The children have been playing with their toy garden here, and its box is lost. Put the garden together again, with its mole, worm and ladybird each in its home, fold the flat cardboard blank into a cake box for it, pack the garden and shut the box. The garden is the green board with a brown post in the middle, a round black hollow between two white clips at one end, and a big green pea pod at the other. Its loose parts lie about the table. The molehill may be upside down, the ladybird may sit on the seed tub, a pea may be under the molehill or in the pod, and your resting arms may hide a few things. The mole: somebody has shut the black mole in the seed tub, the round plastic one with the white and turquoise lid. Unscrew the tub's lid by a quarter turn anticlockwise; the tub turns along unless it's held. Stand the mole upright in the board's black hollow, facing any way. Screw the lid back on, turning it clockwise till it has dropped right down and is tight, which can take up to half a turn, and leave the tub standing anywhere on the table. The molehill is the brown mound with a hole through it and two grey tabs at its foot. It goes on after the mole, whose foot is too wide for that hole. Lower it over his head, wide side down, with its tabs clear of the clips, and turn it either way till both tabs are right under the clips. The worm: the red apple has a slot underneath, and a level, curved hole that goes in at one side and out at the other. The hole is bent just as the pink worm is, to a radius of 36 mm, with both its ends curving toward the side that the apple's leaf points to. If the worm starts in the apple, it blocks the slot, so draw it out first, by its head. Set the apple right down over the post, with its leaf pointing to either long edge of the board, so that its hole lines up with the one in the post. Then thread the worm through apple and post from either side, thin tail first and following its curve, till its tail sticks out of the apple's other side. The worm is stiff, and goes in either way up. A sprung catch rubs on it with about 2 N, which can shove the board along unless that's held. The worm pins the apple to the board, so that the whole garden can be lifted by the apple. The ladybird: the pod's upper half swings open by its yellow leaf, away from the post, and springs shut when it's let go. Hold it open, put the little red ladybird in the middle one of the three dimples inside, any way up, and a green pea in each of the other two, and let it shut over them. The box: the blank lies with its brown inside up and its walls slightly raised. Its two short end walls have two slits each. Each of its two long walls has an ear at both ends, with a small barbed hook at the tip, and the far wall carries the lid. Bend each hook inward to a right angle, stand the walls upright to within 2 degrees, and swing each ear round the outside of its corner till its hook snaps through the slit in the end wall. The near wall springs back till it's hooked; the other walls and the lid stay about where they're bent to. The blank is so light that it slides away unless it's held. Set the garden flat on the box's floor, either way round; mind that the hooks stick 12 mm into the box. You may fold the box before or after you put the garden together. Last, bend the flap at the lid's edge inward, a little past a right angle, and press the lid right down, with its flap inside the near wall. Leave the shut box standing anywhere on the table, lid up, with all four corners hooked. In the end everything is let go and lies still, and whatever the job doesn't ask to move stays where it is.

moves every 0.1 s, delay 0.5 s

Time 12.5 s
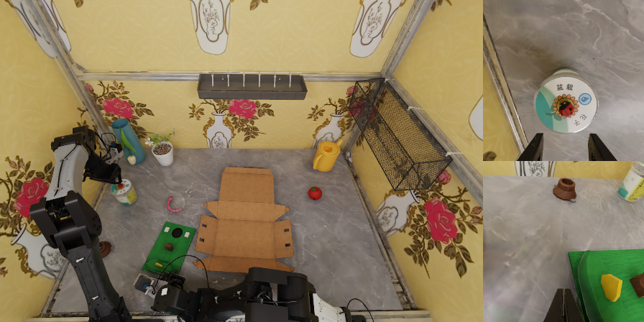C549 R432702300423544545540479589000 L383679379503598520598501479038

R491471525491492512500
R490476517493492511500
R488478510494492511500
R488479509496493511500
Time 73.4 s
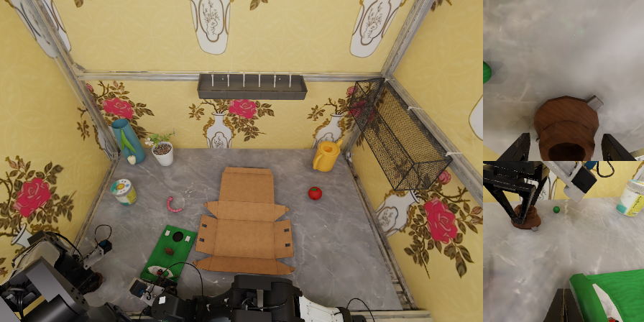C549 R425701298418529548546484587000 L380707299500600499584500445061

L497479501500500501500
L495483503501500502500
L495491516501504501492
L494494529501507501492
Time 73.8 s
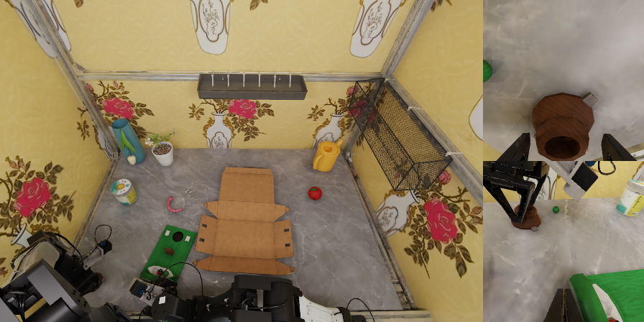C549 R425701298418529548546484587000 L381705298501600498584498445061

L493497541500511501485
L495501545500513500489
L495502542500511500494
L495501536500509501490
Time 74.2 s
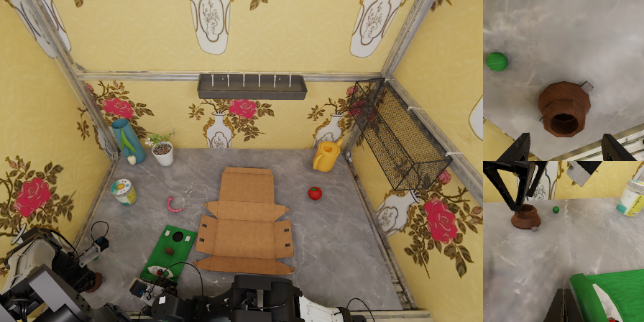C549 R425701298418529548546484587000 L380700299499600499584500445058

L496501531500507501490
L496501526500506501495
L496501521500505501500
L497501518500505501500
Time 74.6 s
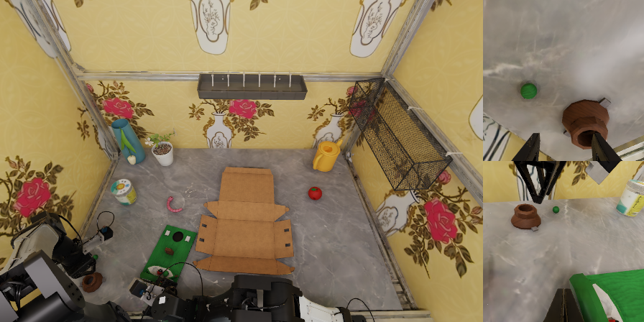C549 R425701298418529548546484587000 L379700312500600499575500434043

L497501516500504501500
L497502515500504500500
L497502515500504500500
L498502513500504500500
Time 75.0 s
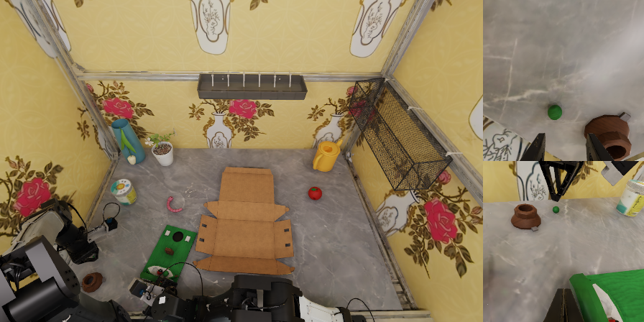C549 R425701298418529548546484587000 L378700319499600499571500429034

L499502512500503500500
L499502511
L499502509
L499502508
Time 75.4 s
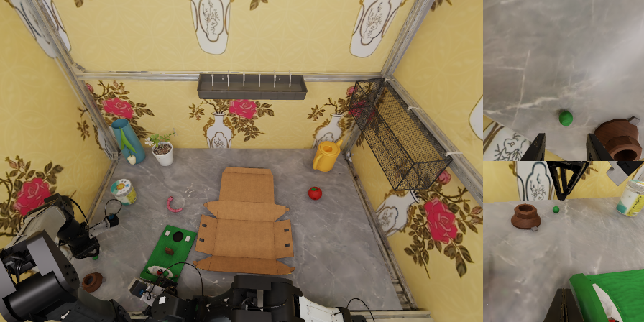C549 R425701298418529548546484587000 L377700323499600500569500427034

L500502506
L500502506
L500501506
L500501506
